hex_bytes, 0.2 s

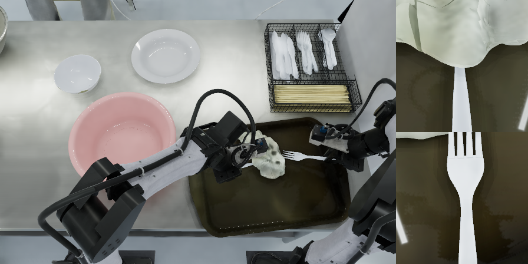R 345 779 299, -36 93 9, 31 2 95, 11. L 89 794 278, 42 90 10, 27 -2 -96, 13. Camera 846, -1 90 44, 100 1 0

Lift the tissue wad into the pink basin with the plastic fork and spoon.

7DD8447B97CB7F5813FFF7EF7FF801800800800FFF
